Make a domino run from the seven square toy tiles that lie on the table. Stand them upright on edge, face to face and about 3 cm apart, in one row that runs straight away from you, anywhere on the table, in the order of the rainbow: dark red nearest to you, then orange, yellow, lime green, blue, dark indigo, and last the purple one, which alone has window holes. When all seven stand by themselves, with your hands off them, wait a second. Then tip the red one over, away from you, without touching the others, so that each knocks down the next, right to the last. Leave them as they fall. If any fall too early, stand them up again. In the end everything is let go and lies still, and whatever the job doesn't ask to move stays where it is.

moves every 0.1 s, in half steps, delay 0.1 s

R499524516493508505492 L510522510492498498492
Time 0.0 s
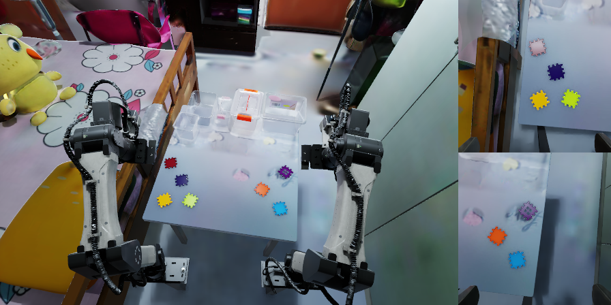C557 R570659346500588547600502497094 L433660353503589545600498497094

R495546534484514507492 L519546520484496497492
R495586558473526513487 L530584532474490497487
R495612577466536516491 L537612542466486497491
R498624583464544515500 L536622546464480497495
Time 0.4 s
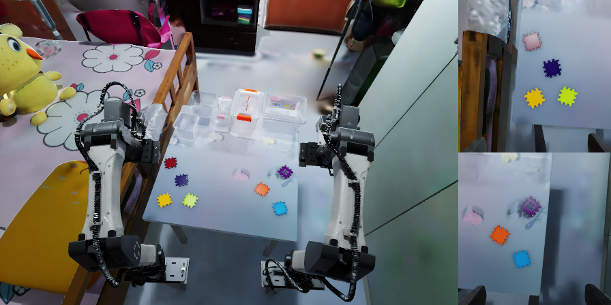C557 R568667351497593538599506491080 L438668356505593536600496496081

R498624583466548516500 L531622549466478497500
R496622581467548514500 L530622547468476498500
R497622577466548516500 L532620545467476500500
R495620577466548516500 L535624541465478499500
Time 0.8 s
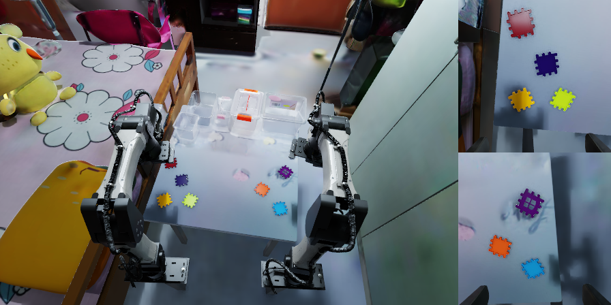C557 R567689363494599516595511469078 L444689363505599516600494504078

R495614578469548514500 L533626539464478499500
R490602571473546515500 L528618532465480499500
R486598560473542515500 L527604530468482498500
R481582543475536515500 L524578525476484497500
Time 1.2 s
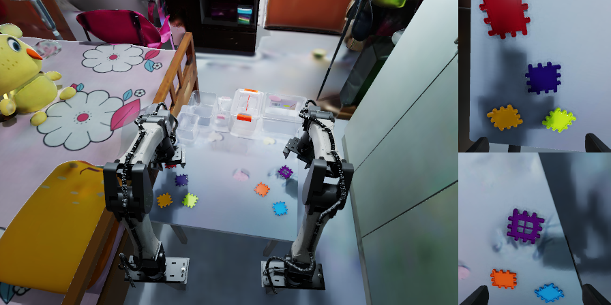C557 R568710374491600499585508447078 L449711369505600495599496513078

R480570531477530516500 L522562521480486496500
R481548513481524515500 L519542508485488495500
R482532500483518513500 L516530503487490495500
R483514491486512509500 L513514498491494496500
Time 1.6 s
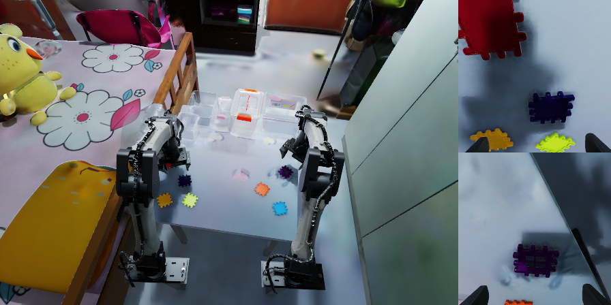C557 R568722381486599493576506436078 L450722372505599486598497519078

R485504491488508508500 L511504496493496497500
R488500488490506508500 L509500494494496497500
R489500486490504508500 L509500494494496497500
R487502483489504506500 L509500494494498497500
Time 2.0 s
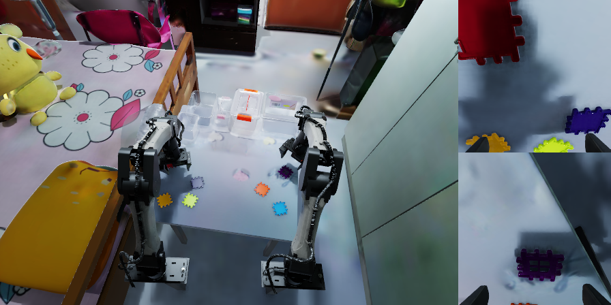C557 R567723382484598493574507433078 L451723373506599486598497520078

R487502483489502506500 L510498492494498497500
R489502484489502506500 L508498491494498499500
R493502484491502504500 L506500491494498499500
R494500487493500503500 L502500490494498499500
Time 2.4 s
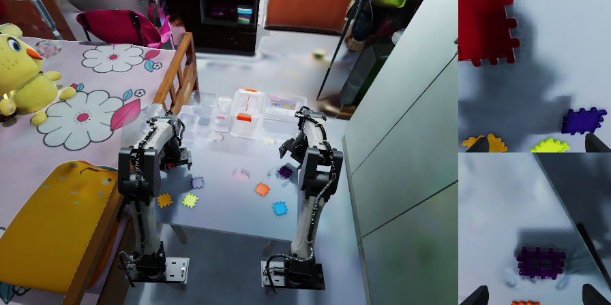C557 R566723381482598490573507432078 L452723373507599486598496521078

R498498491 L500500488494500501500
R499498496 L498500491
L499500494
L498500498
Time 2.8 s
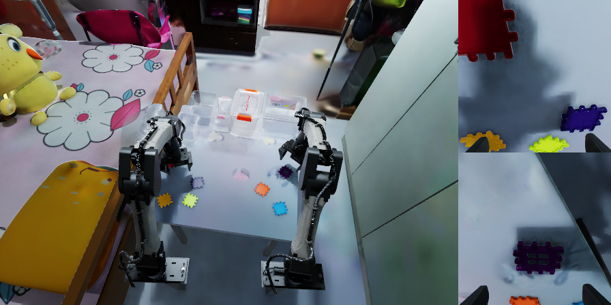C557 R566723380481597488573506432078 L452723372508598484598496522078

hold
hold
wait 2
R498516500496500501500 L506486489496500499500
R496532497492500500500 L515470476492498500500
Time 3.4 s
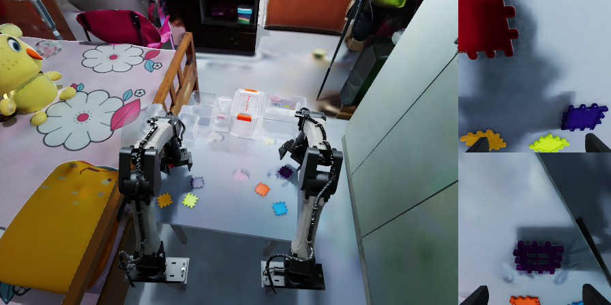C557 R566723380481597488573506432078 L452723371507598483598496521078

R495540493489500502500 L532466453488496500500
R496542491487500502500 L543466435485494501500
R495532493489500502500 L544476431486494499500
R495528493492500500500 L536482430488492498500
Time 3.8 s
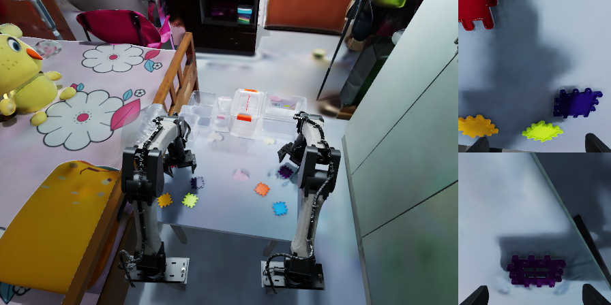C557 R566729379480597483573503432078 L457721366506597476598499521078

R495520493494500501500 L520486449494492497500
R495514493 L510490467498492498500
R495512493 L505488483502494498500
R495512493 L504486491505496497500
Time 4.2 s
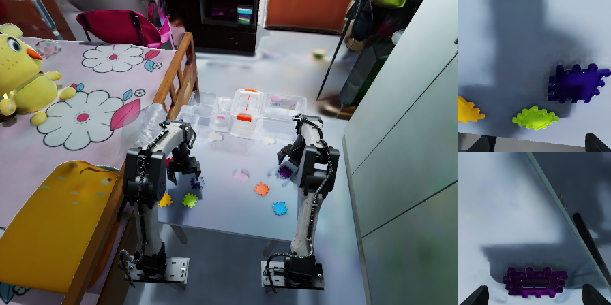C557 R566731379480596481573502432078 L461722360506595470597501523078

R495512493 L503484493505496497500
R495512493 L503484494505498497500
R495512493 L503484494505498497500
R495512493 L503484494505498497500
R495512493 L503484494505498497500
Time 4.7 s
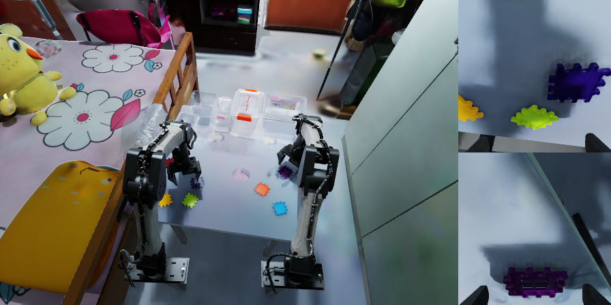C557 R565731379480596481573502432078 L461722359506595470597501524078

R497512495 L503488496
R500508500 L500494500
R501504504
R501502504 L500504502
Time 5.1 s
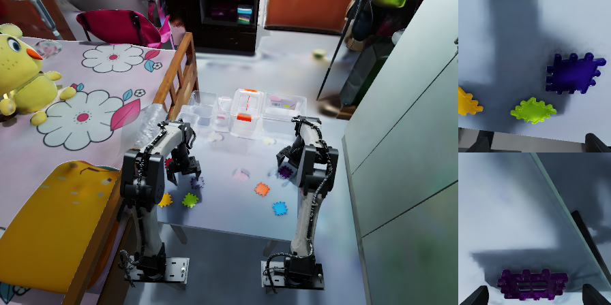C557 R565732377480596479573500432078 L461720358508596472597500525078

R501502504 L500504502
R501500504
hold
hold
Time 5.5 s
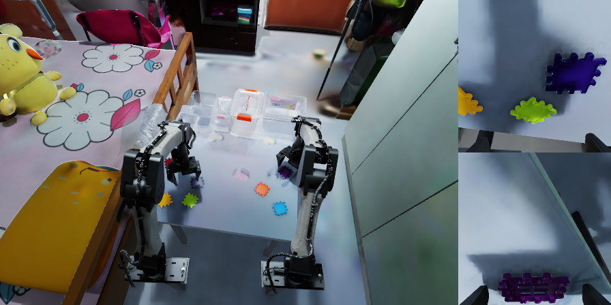C557 R565733378480596479573501432078 L461720358508596472597499525078

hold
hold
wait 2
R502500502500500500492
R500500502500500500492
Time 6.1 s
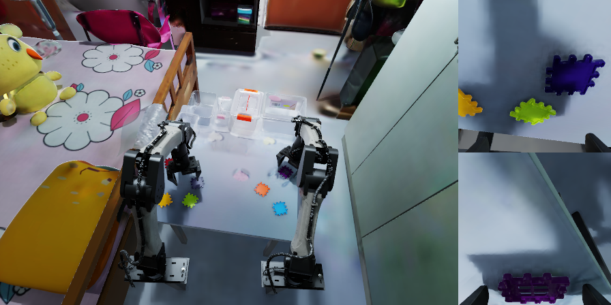C557 R565733378480596479573501432076 L461720359508596473597499525078

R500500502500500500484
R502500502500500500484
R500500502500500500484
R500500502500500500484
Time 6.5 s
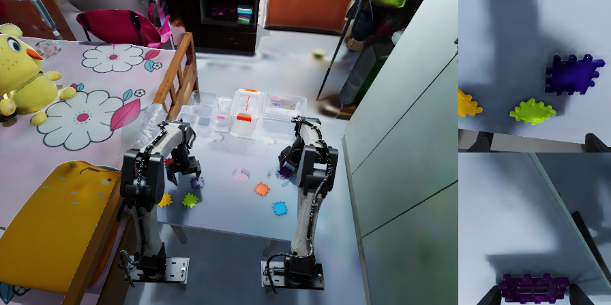C557 R565733378480596479573501432054 L461720359508596473597499525078

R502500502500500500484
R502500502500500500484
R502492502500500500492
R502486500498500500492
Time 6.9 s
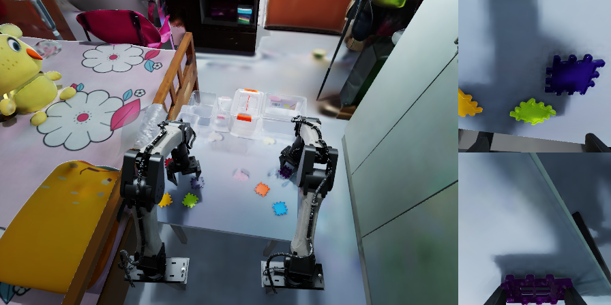C557 R565733378480596480573501432048 L461720359508596473597499525078

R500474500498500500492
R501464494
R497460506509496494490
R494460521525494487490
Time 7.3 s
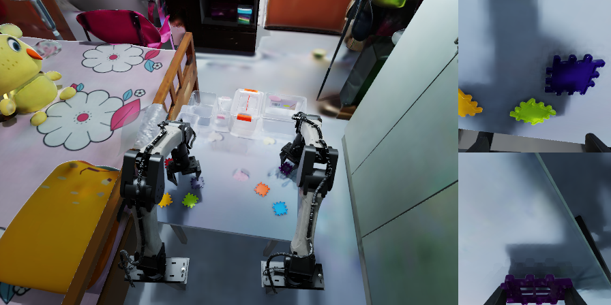C557 R565731381480596483573503432048 L461720359508596473597499525078

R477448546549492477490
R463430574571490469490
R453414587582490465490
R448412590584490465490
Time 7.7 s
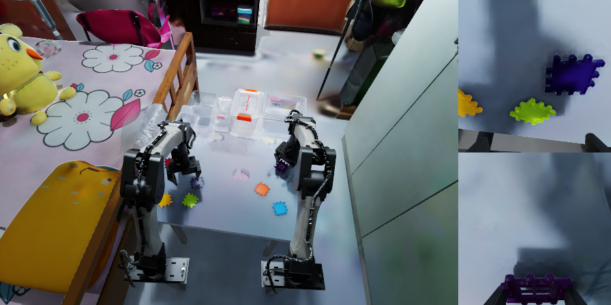C557 R559728383487599496577508437048 L461720359508596473597499525078

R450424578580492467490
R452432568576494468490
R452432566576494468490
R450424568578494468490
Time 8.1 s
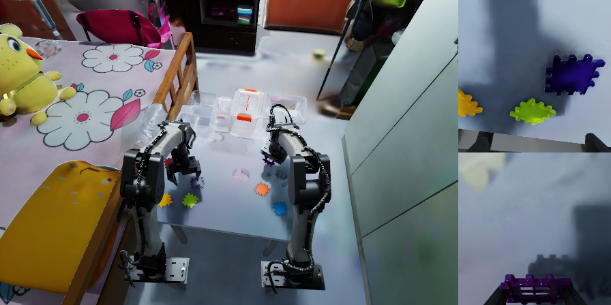C557 R546723389498597525584515448048 L461720359508596473597499525078

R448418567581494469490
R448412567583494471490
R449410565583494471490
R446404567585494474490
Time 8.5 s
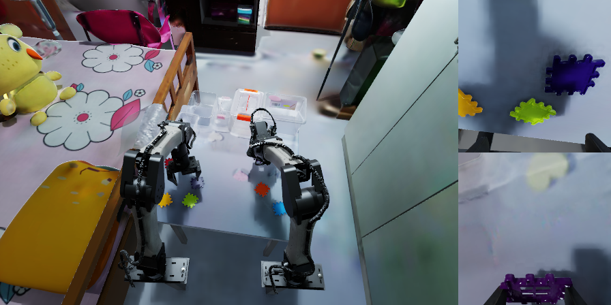C557 R534721393505587549590517460048 L461720359508596473597499525078

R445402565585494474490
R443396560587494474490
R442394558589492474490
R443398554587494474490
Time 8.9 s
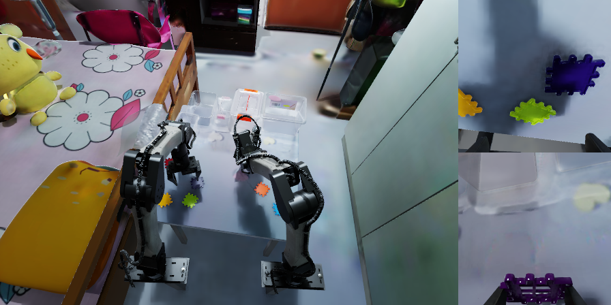C557 R522719397508569572595516474048 L461720359508596473597499525078

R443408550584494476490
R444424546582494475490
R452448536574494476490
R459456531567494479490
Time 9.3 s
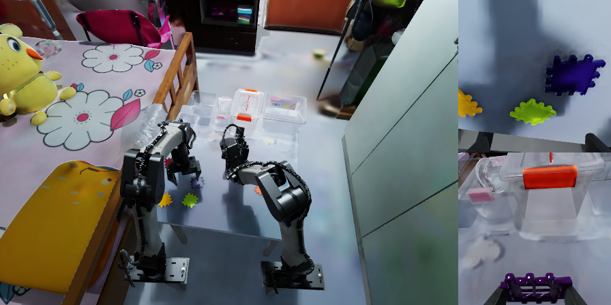C557 R509715403506543590599510489048 L461720359508596472597499525078

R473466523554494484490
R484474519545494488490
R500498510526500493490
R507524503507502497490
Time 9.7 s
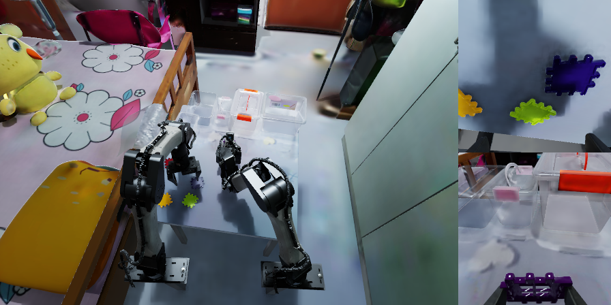C557 R503721407502528596600502498048 L461720359508596472597499525078

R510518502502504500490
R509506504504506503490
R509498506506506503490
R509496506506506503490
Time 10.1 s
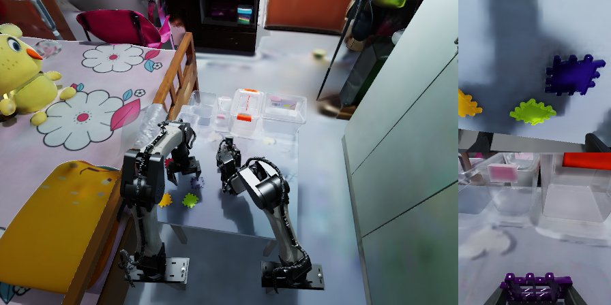C557 R503727406502530595600499498048 L461720359508596472597499525078

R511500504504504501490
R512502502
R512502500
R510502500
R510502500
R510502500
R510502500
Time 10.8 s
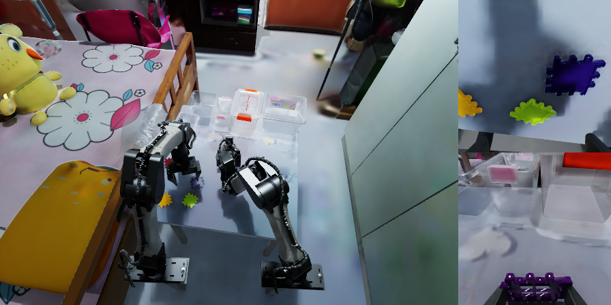C557 R503727407502530595600500498048 L461720359508596472597499525078

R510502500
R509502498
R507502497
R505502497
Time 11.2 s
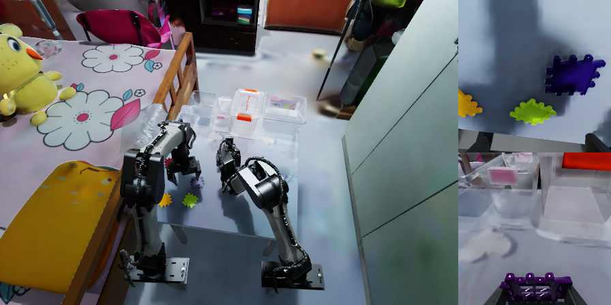C557 R503727407502528596600501497048 L461720359508596472597499525078

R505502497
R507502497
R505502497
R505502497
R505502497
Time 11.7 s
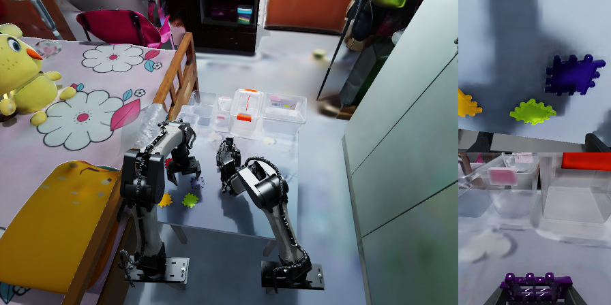C557 R503727407502528596600501497048 L461720359508596472597499525078

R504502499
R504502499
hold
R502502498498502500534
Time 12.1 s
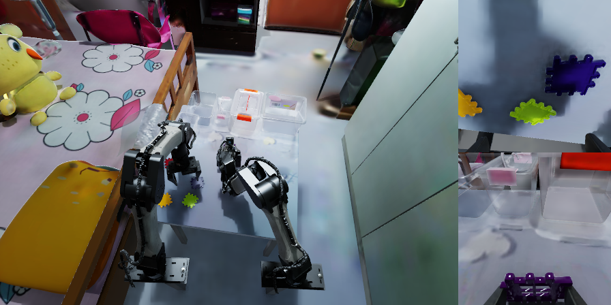C557 R504727406503528596600501497048 L461720359508596472597499525078

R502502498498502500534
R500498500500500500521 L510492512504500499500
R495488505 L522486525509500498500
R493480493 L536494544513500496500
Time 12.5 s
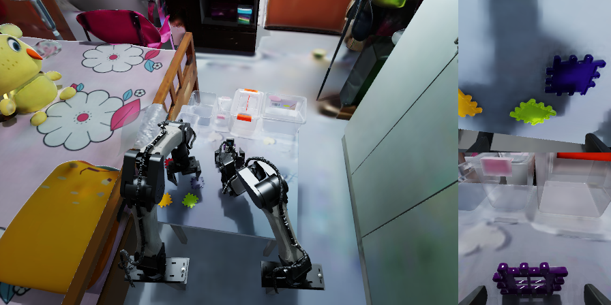C557 R505729406504530595600499496081 L461720359508596472597499525078

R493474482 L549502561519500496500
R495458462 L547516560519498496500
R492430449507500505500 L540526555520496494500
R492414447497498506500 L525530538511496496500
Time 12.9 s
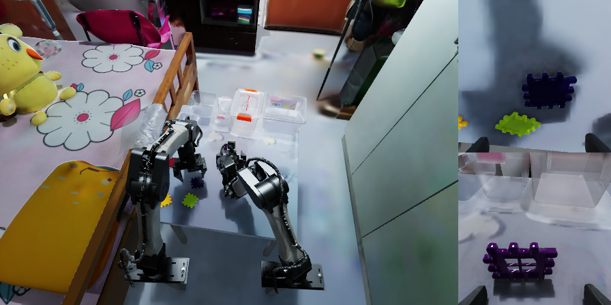C557 R507731401505533594600497495081 L467723364507597477597498523078

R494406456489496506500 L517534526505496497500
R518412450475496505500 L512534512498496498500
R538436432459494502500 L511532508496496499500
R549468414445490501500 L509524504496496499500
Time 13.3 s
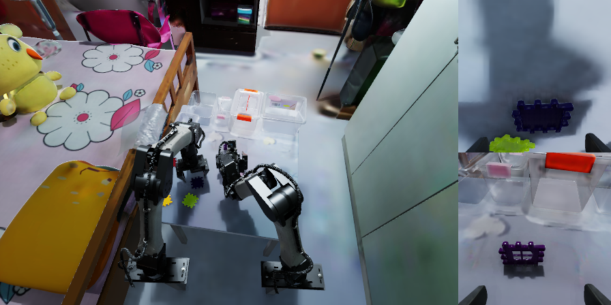C557 R508719393505539592600496497081 L468729366507597476597499524078

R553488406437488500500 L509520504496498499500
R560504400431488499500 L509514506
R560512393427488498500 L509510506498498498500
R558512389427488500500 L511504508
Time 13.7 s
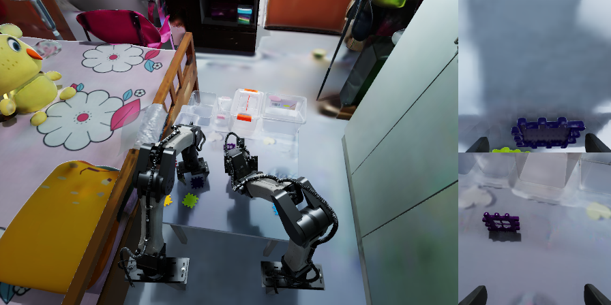C557 R517715381504562578600492501081 L467733365506596472597501524078

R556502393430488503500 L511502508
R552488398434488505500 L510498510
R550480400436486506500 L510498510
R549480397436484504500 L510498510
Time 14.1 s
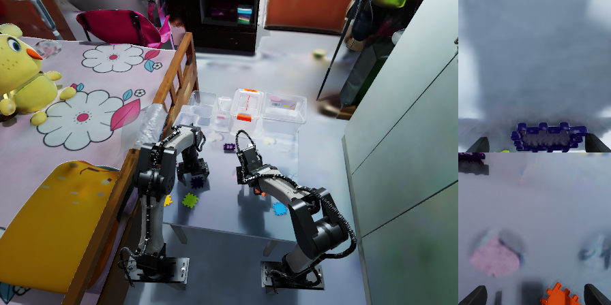C557 R529718367506585552599490505081 L467733365506596471597501524078

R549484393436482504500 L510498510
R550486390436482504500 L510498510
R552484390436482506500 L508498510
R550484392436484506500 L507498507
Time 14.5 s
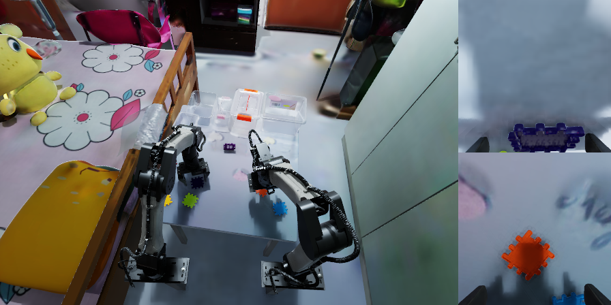C557 R539720354507597523599490511081 L468734365507596472597500525078

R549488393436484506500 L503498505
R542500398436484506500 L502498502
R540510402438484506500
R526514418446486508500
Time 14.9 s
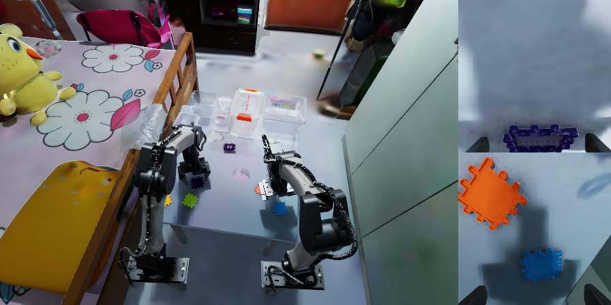C557 R550721341509599494598492517081 L469734366508596472597499525078

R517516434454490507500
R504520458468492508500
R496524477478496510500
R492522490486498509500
